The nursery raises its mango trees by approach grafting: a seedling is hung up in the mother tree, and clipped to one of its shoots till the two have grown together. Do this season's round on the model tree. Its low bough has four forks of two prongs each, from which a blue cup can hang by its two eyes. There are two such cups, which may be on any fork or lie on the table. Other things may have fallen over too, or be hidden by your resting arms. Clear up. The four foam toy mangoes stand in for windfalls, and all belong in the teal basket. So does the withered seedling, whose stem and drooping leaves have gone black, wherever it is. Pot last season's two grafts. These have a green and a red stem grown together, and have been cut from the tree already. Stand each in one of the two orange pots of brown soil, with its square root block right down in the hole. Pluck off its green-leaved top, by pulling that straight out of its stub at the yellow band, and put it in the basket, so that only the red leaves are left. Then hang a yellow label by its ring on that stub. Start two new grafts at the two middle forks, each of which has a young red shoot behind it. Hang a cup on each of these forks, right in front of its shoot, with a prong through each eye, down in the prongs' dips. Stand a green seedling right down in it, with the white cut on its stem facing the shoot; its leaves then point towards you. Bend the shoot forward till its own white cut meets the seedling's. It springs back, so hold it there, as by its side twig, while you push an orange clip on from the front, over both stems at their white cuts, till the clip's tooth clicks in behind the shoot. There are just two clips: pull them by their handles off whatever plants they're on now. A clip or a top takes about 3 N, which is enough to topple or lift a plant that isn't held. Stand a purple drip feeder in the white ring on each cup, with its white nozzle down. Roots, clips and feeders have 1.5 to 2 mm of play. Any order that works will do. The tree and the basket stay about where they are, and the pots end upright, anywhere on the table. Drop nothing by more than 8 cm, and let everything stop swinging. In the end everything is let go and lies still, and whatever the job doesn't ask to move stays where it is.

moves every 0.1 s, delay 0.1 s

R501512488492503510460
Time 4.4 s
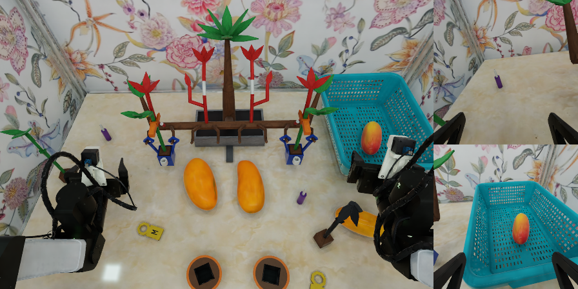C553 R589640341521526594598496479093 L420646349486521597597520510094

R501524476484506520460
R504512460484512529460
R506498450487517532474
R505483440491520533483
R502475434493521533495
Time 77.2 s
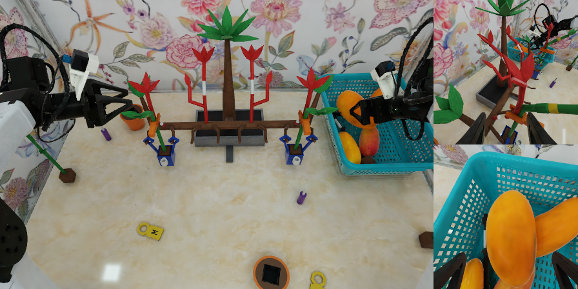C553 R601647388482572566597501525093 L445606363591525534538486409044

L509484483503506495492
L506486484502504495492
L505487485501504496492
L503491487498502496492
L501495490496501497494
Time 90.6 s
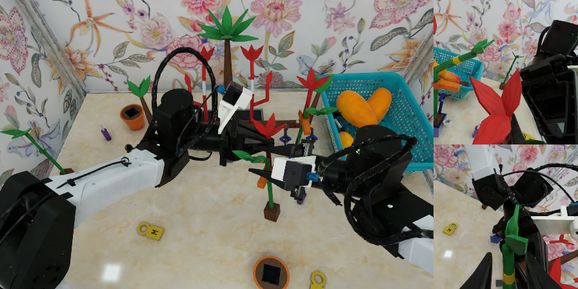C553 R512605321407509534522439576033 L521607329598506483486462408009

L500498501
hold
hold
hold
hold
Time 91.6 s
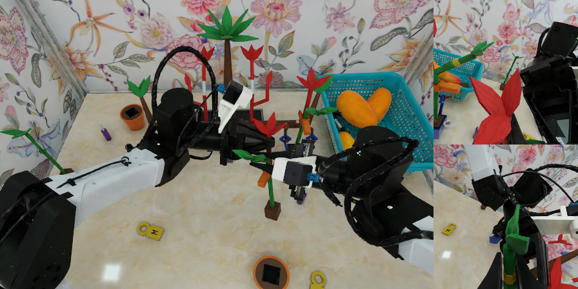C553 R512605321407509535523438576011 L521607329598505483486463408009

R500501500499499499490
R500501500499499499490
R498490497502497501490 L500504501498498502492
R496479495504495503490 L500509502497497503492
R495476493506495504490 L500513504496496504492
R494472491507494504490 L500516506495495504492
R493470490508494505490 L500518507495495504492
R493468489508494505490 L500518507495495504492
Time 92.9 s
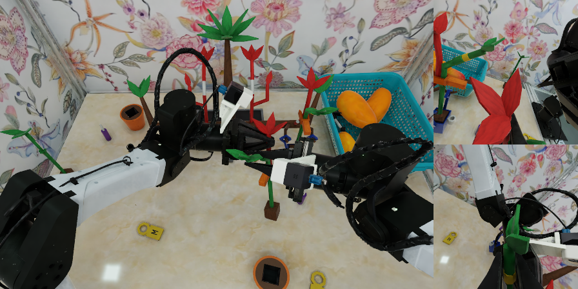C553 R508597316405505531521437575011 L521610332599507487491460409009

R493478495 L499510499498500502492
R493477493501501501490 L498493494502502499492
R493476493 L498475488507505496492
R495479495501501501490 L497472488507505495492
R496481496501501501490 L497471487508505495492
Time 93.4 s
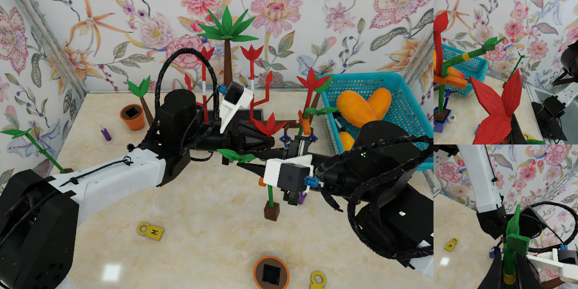C553 R505592313405505530520437575011 L521609332599507487491460409009

R499486499 L497475487506505496492
R500489501 L497478486505504497492
R500491502 L497480488504504497492
R500491502 L497483488504503498492
R500494501502500501490 L497484489504503498492
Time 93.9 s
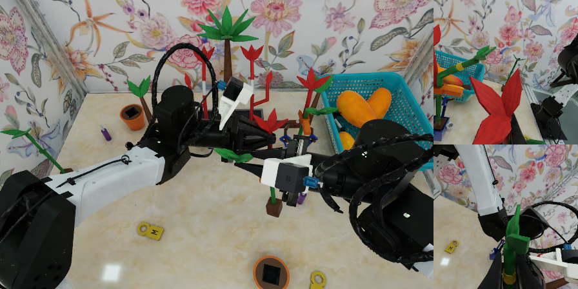C553 R505590312405505530521437575011 L521606330599505484487464408009

R500497500503499501490 L497485490503502498492
R500497500503499501490 L498495494501501500492
R500497500503499501490 L498505497499500501492
L498505497
L498505497
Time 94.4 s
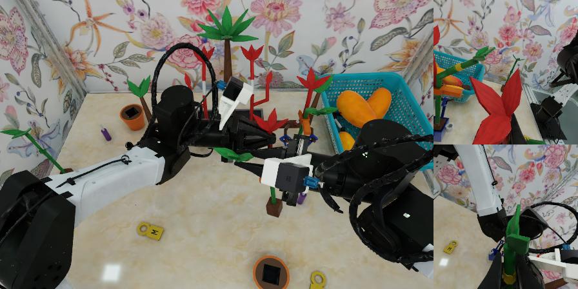C553 R505590312405504530521436574011 L521606330599505484487464408009

L498505497
L498505497
L498505496
L498505496
L499504496
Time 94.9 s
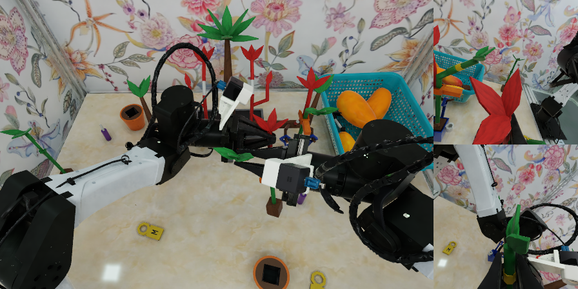C553 R504589311405503530521435573011 L521606330599505484487464408009

L498504497
L498505497
R499502501 L498505497
R499502501 L499505496
R500502501 L499505496
R500502502 L498505497
R512507511494508496490 L485514494500494507492
R524511520490515492490 L472523490501489512492
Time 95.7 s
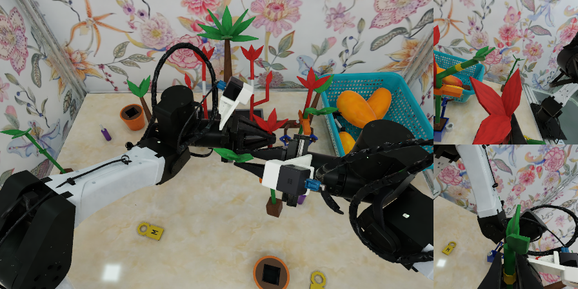C553 R505589311405503529520435573011 L521606330599506484487464408009

R544509528487524490490 L452524479506484517492
R559502532487529491490 L438516473513481518492
R570495532487533492490 L431510469520480518492
R573495531486535492490 L431510466524481519492
R573502531482535492490 L450511471517482516492
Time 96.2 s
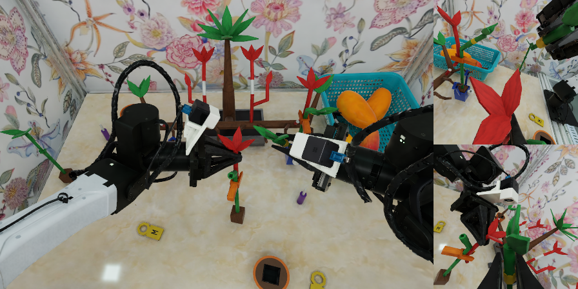C553 R527590322421517559541443571012 L500609320597522510515480403009

R572508531478535493490 L466511475509482513492
R572513528476534494490 L503501502494484503492
R571517526475533495490 L531491525483484495492
R568523524472532496490 L548492542474483489492
R567526522471531497490 L549489548472481485492
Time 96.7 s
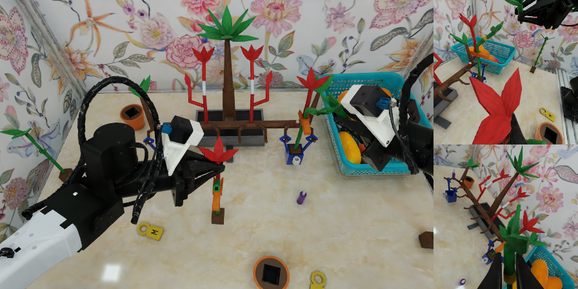C553 R552591333451536580564452561011 L500608318593528525531481407009

R563532521470529499490 L544488546473479481492
R562536518469528500490 L544485546474478478492
R559542516468526501490 L546487545477479477492
R556544515467525502490 L548488544480481477492
R555549513467525503490 L544489538487484480492
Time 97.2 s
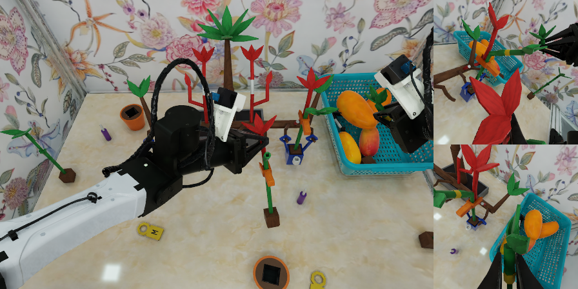C553 R577603343479564574583472548012 L521610335590525535543445429009

R553551512466524503490 L541489532492487482492
R553555511467524503490 L530489522496490487492
R553556512467523503490 L522489516499493490492
R553559512470522502490 L511488509501495493492
R552560513472521502490 L505487506502497494492
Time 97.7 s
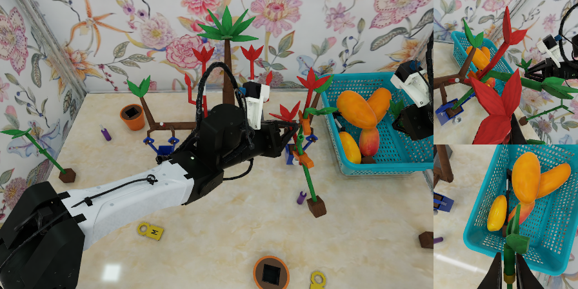C553 R601626353494590544596493528012 L537611345588517544543431442009

R549562514476519501490 L502489503502498496492
R547561517480517500490 L502490502502499497492
R538559516486513500490 L500497502501499499492
R530556514491510499490 L499502502500499501492
R516550503494507500490 L499502502
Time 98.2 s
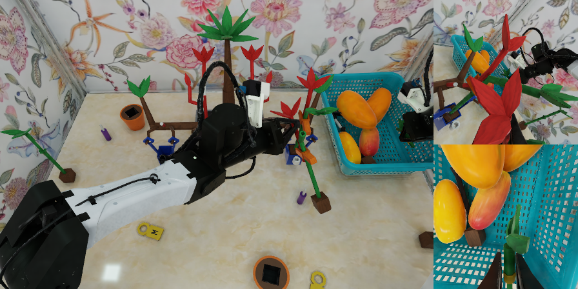C553 R618652361498597522599500511012 L537610345588516545542430442009

R507545498496504500490 L499502502
R501540491495503501490 L499502501
R500534489494502501490 L499502501
R501521493495502500518 L500502501
R502514495496502500518 L500502501
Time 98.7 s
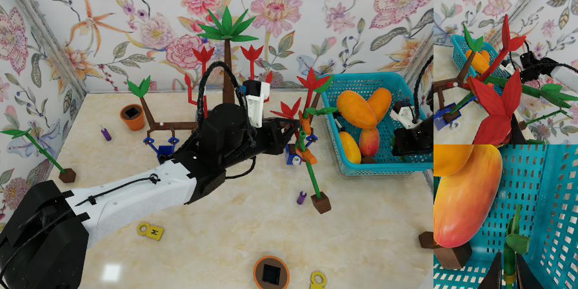C553 R619664360498598520600501509013 L537610345588516545542430442009

R502511495496502500515 L500502501
R501511493495502501500 L499502501
R500511492495502501500 L499502501
R500512491494502501500 L499502501
R500512491494502501500 L499502501
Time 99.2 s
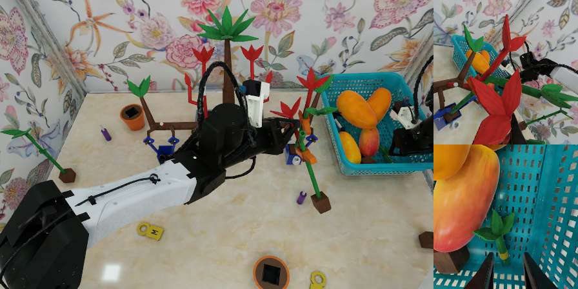C553 R619664361498598521600500509028 L536611345588516546543430442009

R500511491494502501500 L500502501
R500511491494502501500
R500511492494502501500
R497505494496501501500
R495498496498499501500
R495498496
R497499495
R497499495
R497499495
R497499495
R497499494
R497499495
R497499494
R497499494
R497499494
R497499494
R497499494
R497499494
R497499495
R498499496
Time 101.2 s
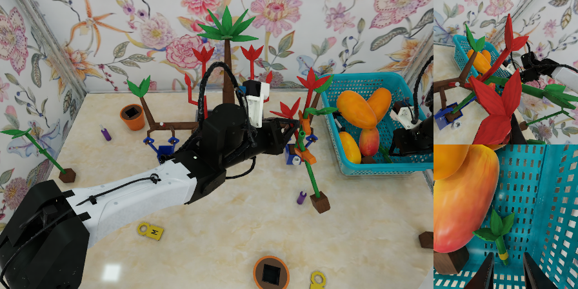C553 R619664360498598521600500509028 L536611345587517546543430443009

R498498498
R499498499
R499498500
R500498501
R500498501
R500498501
R500497501
R500498501
R500498501
R500498501
R499482495500501501500 L500502501
R499466490499502502500 L500505501500500501492
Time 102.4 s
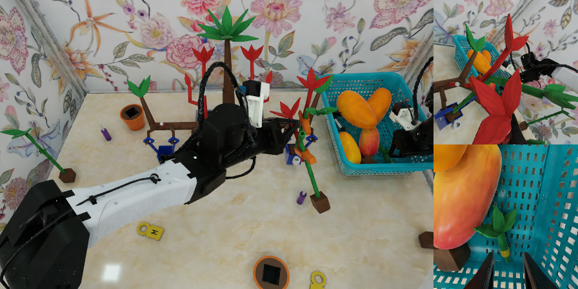C553 R618665359497598519600501509028 L536611345587517546543430443009

R503452491501505499506 L500505500
R508441496505507495506 L501503500
R493441492508507492500
R477445484509507491500
R460451473511506491500
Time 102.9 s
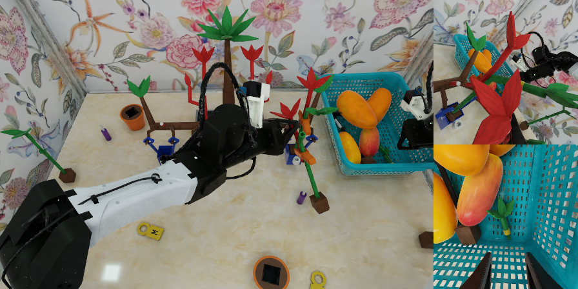C553 R616647354502597522600497504033 L537612346587517546544431443009

R448453469513505490500
R446456468517504490500
R450456470521503490500
R451458471525502492500
R451459472529500494500
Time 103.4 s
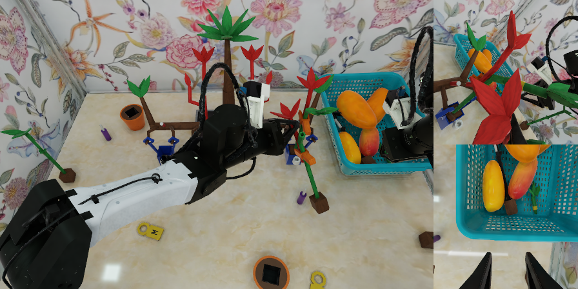C553 R589630337510592539599486507033 L537612346587517546544431443009

R447459474533497497500
R445457476535494499500
R440458480536490503500
R437459484535487505500
R440471491528487506500
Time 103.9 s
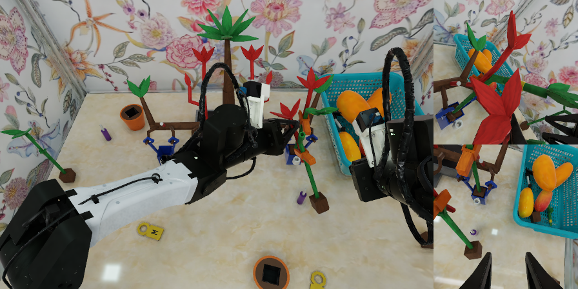C553 R561618321499570571595479522033 L537612346587517546544431443009

R445479497522489507500
R461491507514495505500
R473498511509498503500
R487495514507502503500
R493493513506504503500
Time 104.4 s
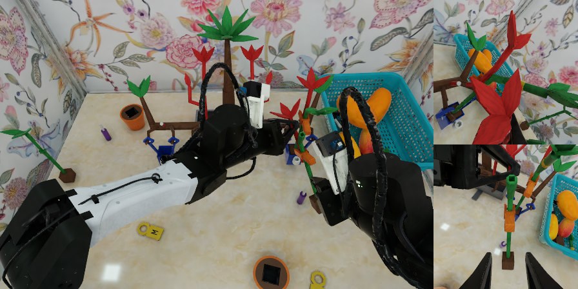C553 R545618318485560578591478535033 L537612346587517546544431443009

R496491511506504503500
R498491510506504503500
R499492508505503502500
R500492506504502501500
R500491506504502501500
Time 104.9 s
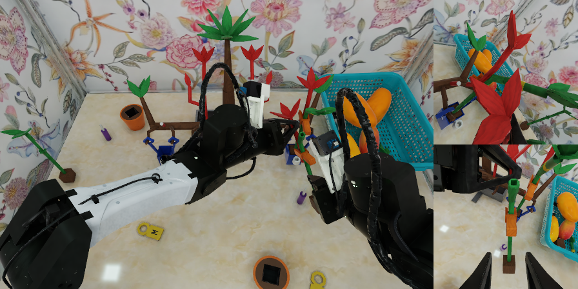C553 R545618319485559579591478534033 L537612346587517546544431443009

R500491506504502501500
R500491506504502502500
R500491506504502502500
R500491506504502502500
R499491506504502502500
R499491506504502502500
R499492506504502501500
R500492506504502501500
R500492506504502501500
R499492506504502501500
R499492506504502502500
R500492506504502502500
R495490517507502503500
R491490529509501505500
R490497534508501504500
R491506534505502502500
R493509528503501501500
R494509524502501501500
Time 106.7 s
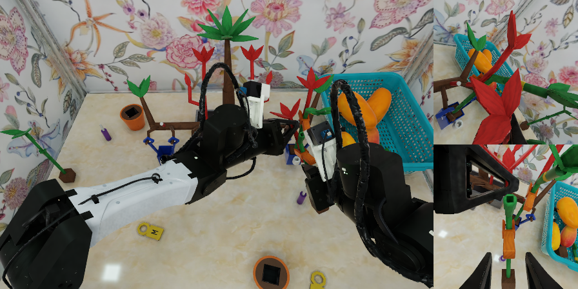C553 R543620327485557581592478532033 L537612346587517546544431443009

R497504517
R497500512503501501500
R497496508503500501500
R498496507503500501500
R498497504
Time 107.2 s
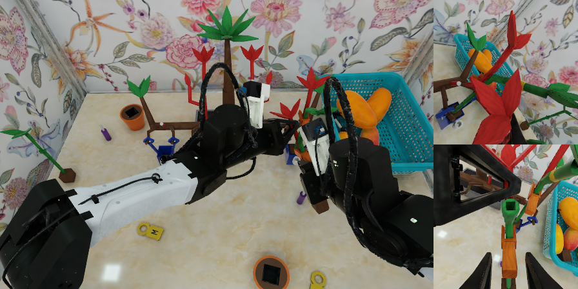C553 R543622330485557581592479532033 L537612346587517546544431443009

R498497501501500501500
R499497501
R499497502
R500497502
R499496503
R499496503
R499496503
R499496503
R499496503
R500496503
R499496503
R499496502
R499496502
R500496503
R500497503502501501467
R499497502502501501467
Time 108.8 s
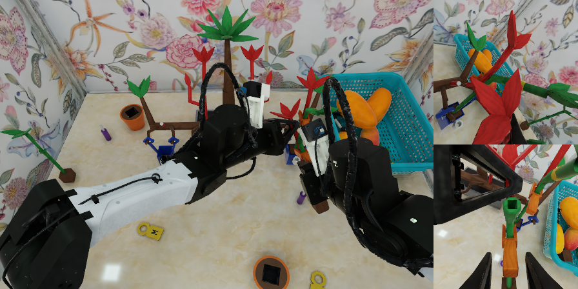C553 R543623329485557581592479532015 L537612346587517546544431443009

R499496502502501501486
R500497503502501501488
R500497503502501501488
R500497503502501501488
R500485506505502503490 L495511504498498503492
R500473508508504505490 L490521507497495506492
R501476505507504503490 L488525510497494507492
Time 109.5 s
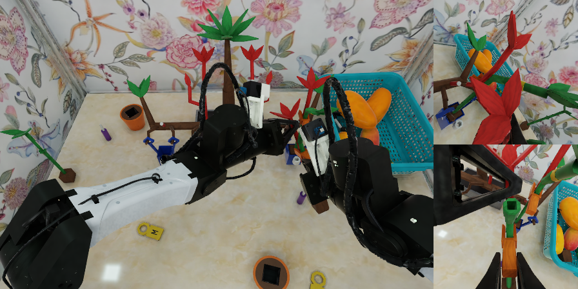C553 R543622330485557581592479532013 L537612346587517546544431443009

R503481502504503502490 L488527510496494508492
R505482499504504501490 L488528510496494508492
R506481497503504501490 L487530512496494508492
R508479492503504501490 L487529511496494508492
R510478490503505501490 L489526509496495507492
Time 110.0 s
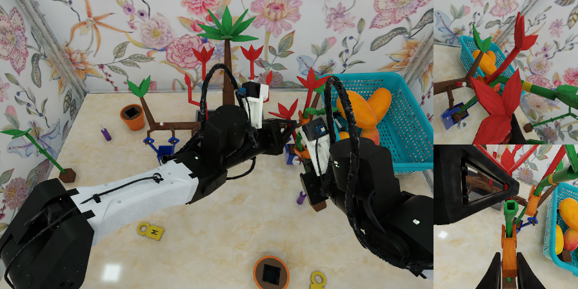C553 R542620328485556581592479532013 L536614348585519549548432444009

R511478487503505501490 L490522506496496506492
R510480484501504500490 L492518503496498505492
R508481481501503500490 L494516501497499504492
R508481480 L494515501497499504492
R508480480 L500497492499503499492
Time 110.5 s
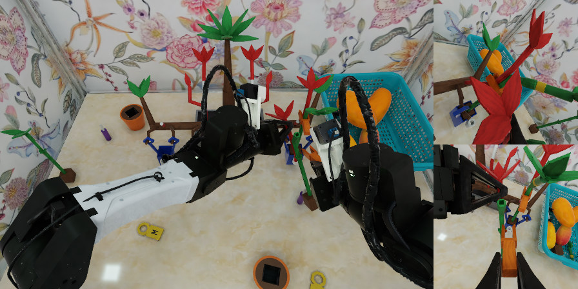C553 R545614322486554583593479530013 L535616349583522551551433446009

R507478481501502501490 L506481483501507494492
R505480485502502502490 L509472482502508492492
R504483489502502502490 L509463483504508490492
R504489494 L507464484504507491492
R504491497 L505465486504506492492
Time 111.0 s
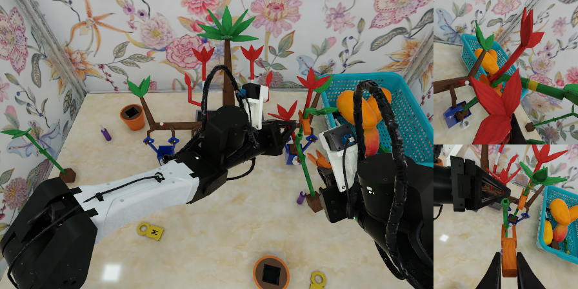C553 R545609316485553583593480530013 L537614347586519547546432443009

R503492499 L502467489503504493492
R502491499 L501470491503503494492
R501497499500500500490 L500472492503503494492
R499503498499499499490 L500473492502503495492
R499503498 L498486496501501498492
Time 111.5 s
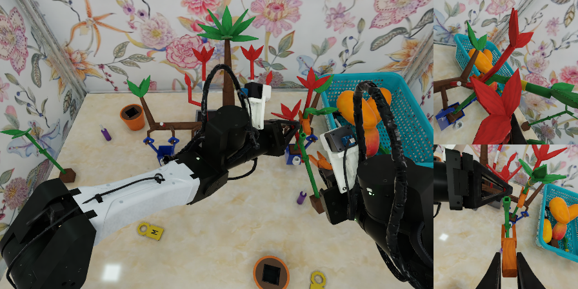C553 R545610316486554583593479530013 L537613346587517546544431442009

R499503498 L496499500499499501492
R499503498 L496499500
R499503498 L496498500
R499503498 L497498499
R500503498 L497497499
R500502499 L497497498
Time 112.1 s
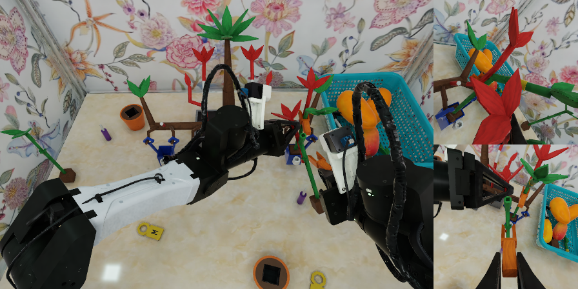C553 R545610316485554583593479530014 L537613346587518546544431442009

L497497499
L497496499
L497496499
L498497498
L498496498
L497496499
L497496499
L497496499
R501500499 L488494493495504503492
L478492488491507507492
L461480491491506509492
L447464497493505509492
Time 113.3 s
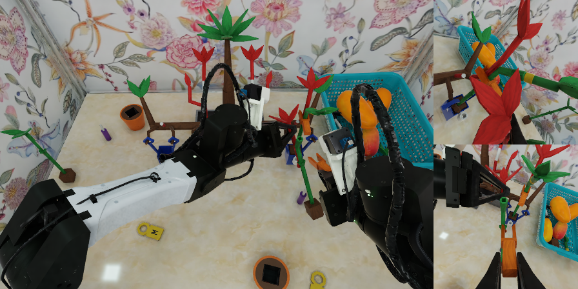C553 R545610315485555582593479530014 L534615345587525543547430446009

L437454503497503508492
L434454504499502509492
L435461504500502511492
L437467504501502512492
L439475509502502513492
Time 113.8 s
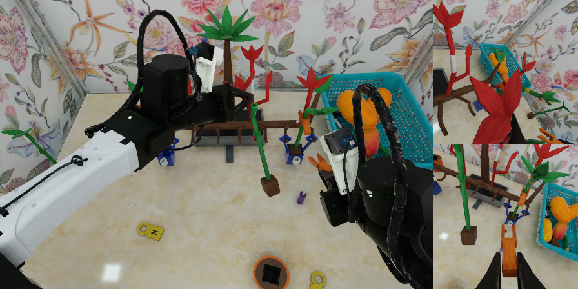C553 R545610315485554583593479530014 L507594355582532548556436447009

L440481513502502513492
L441477518506502512492
L442474522510502512492
L445475531515503512492
L447476537519504513492
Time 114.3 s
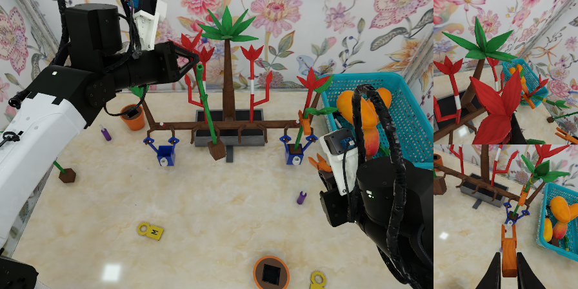C553 R545610315485555582593479530014 L481579368574534558567453442009

L452473546527505512492
L456470551534506510492
L463482556535507508492
L467492560535508506492
L464511558528507506492
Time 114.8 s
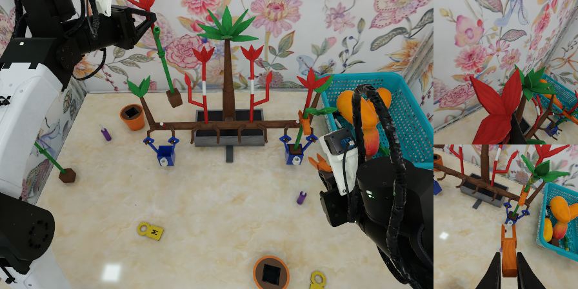C553 R545610315485555582593479530014 L462572391571518568570484431009

L458525554522504506492
L447538537511500505492
L440545524503496504492
L438534505496492502492
L439529495492490500492
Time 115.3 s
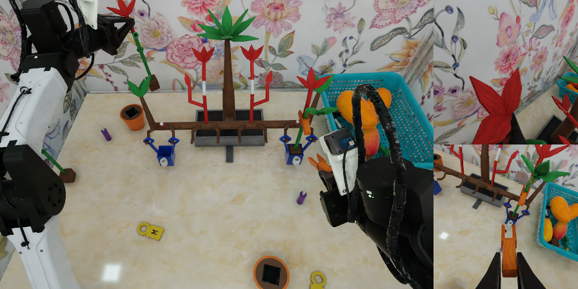C553 R545610315485555582593479530014 L439588409566514574575494434009

L451529491489491499492
L461526488489493498492
L476516488492495498492
L485508488495497499492
L494498489497498500492
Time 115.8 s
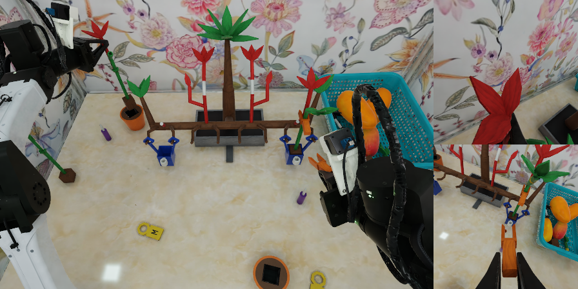C553 R545610315485555582593479530014 L422601409558523578582485444009

L498491490
L501488490
L501488491
L502492495501501500492
L503496499
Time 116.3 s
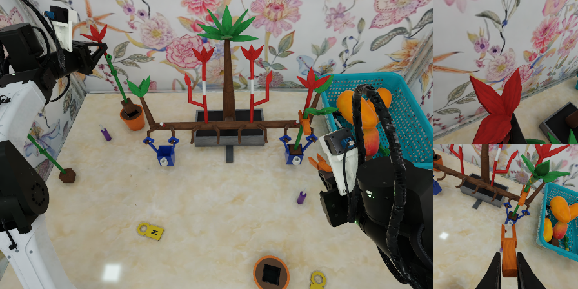C553 R545610315485555582593479530014 L422602409557524578582484445009

L503495499
L501495499
L501495499
L501495499
L501495499
L501495499
L501495499
L501495499
L501495499
L501495499
L501496499
L501497499
L501498499
L501498499
L501498499
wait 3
L500503500499500498492
R500500499 L500507501497500497492
R500500499 L500510502497500497492
L500513503497500497492
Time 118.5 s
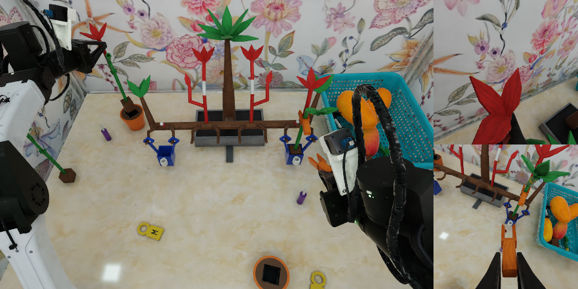C553 R545610315485555582593479530014 L422601409557523579582484445009

L499516503496500497492
L499520504496500498492
L498521507497500498492
L497521509498500499492
L500516504501500500492
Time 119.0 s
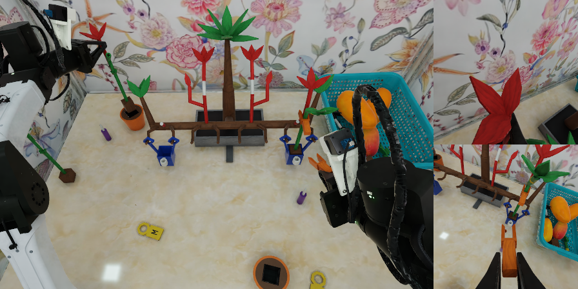C553 R545610315485555582593479531014 L422602410557523579582483445009

L503509498503499500492
L504510495504499501492
L504511492504498501492
L504520492500498500492
L504528492498498499492
